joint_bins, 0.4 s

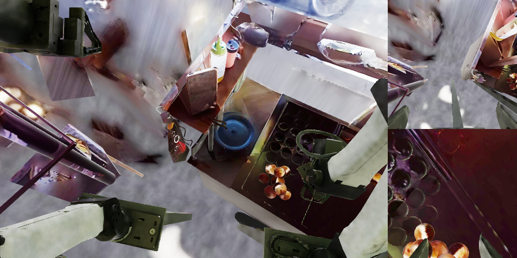R joints -4 134 22 35 17 52, 221 -292 108, 20 -30 -93, -85 -53 -1, 52. L joints 13 78 98 -85 7 11, 274 273 582, 45 -2 -89, 1 -100 3, 92. Camera 61 4 829, 36 15 -92, 17 -98 -9

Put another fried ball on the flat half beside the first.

187 137 127 120 136 176 143 128 128 128 128 128 128 255
